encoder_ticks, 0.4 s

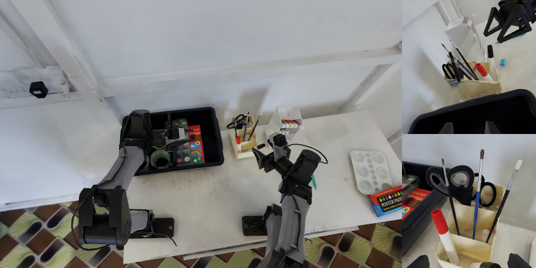R joints -28 40 18 -7 -52 -23, 261 -212 165, 84 45 -31, 46 -89 -4, 71. L joints -3 77 45 -8 73 63, 287 57 214, 17 -96 -21, -92 -8 -39, 30. Camera -89 15 900, 49 0 -87, -2 -100 -2
1727,2505,2252,1963,1461,1792,71,2010,2927,2564,1954,2874,2764,30

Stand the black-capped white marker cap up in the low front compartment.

1794,2393,2417,1603,1652,1780,92,2010,2927,2564,1954,2874,2764,29
